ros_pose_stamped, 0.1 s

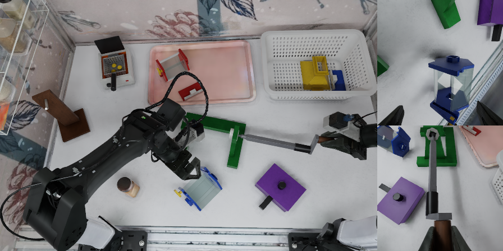R 263 -300 164, 17 70 -70, 97 -23 1, 21. L 203 82 113, -19 -41 -89, -62 -65 43, 90. Camera -11 7 905, 40 8 -91, 2 -100 -8
right_pose: {position: {x: 0.2627, y: -0.2996, z: 0.1639}, orientation: {x: -0.723, y: -0.572, z: -0.306, w: 0.239}}
right_gripper: {position: 0.0209}
left_pose: {position: {x: 0.2029, y: 0.0817, z: 0.1126}, orientation: {x: 0.909, y: -0.346, z: -0.017, w: 0.230}}
left_gripper: {position: 0.0901}

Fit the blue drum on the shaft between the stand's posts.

right_gripper: {position: 0.0102}
left_pose: {position: {x: 0.1845, y: 0.0719, z: 0.1049}, orientation: {x: 0.899, y: -0.348, z: -0.033, w: 0.262}}
left_gripper: {position: 0.0908}
